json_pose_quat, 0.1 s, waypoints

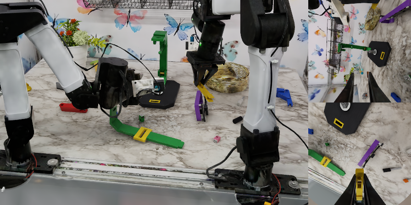R 298 -151 135, 5 17 -98, 47 -87 -13, 16. L 259 25 148, 95 -29 -14, -20 -16 -97, 27. Camera -722 -154 617, 87 12 -48, 14 -99 0
{"right": {"position": [0.298, -0.151, 0.135], "rotation": [0.078, -0.967, -0.240, -0.044], "gripper": 0.016}, "left": {"position": [0.259, 0.025, 0.148], "rotation": [0.329, -0.512, 0.557, -0.566], "gripper": 0.027}}

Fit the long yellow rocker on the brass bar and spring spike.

{"right": {"position": [0.296, -0.112, 0.144], "rotation": [0.093, -0.954, -0.281, -0.053], "gripper": 0.000}, "left": {"position": [0.248, 0.020, 0.161], "rotation": [0.332, -0.464, 0.584, -0.577]}}
